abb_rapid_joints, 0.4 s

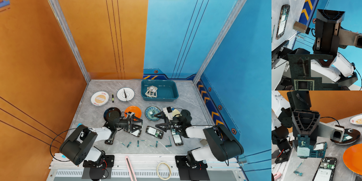R joints 16 84 17 62 -72 14, 214 -77 166, 4 100 -3, 95 -4 -31, 88. L joints -29 82 18 56 60 -106, 192 30 159, 1 -100 -8, 38 -7 92, 53. Camera -125 64 874, 65 0 -76, 1 -100 0
T_ROB_R: MoveAbsJ [15.6,83.7,17.0,62.3,-72.0,14.0], vmax, fine, tool0;
T_ROB_R: g_MoveTo 87.9;
T_ROB_L: MoveAbsJ [-29.3,82.2,18.3,55.8,60.0,-106.3], vmax, fine, tool0;
T_ROB_L: g_MoveTo 52.7;

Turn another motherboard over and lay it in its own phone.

T_ROB_R: MoveAbsJ [16.2,83.7,16.7,66.7,-73.1,16.2], vmax, fine, tool0;
T_ROB_R: g_MoveTo 87.8;
T_ROB_L: MoveAbsJ [-29.0,80.2,18.6,60.6,60.7,-106.4], vmax, fine, tool0;
T_ROB_L: g_MoveTo 46.4;
